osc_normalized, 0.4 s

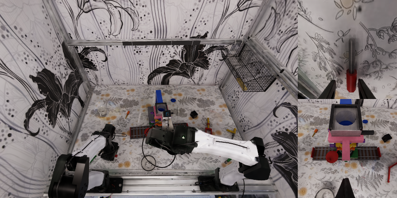R 193 -19 266, 71 4 -70, 6 -100 0, 0. L 154 277 22, -4 -7 -100, 96 -29 -2, 36. Camera -129 58 897, 64 0 -77, -1 -100 -1

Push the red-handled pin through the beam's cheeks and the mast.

[0.000, 0.000, 0.000, 0.000, 0.000, 0.000, 1.00, 0.001, 0.001, -0.013, 0.000, 0.000, 0.000, 0.20]
